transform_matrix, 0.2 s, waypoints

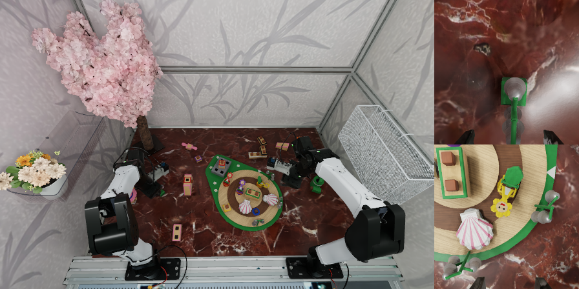R 301 -221 137, 22 22 -95, 89 -43 11, 39. L 295 341 66, 19 -12 -97, -63 -78 -2, 52. Camera -128 68 882, 64 -1 -77, -1 -100 0
right matrix: 0.390 0.895 0.218 0.301 0.875 -0.434 0.216 -0.221 0.288 0.107 -0.952 0.137; gripper: 0.039
left matrix: 0.753 -0.631 0.188 0.295 -0.620 -0.775 -0.122 0.341 0.223 -0.024 -0.975 0.066; gripper: 0.052

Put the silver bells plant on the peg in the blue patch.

right matrix: 0.391 0.894 0.218 0.300 0.874 -0.435 0.216 -0.221 0.288 0.106 -0.952 0.137
left matrix: 0.746 -0.639 0.190 0.300 -0.618 -0.770 -0.160 0.334 0.248 0.002 -0.969 0.065
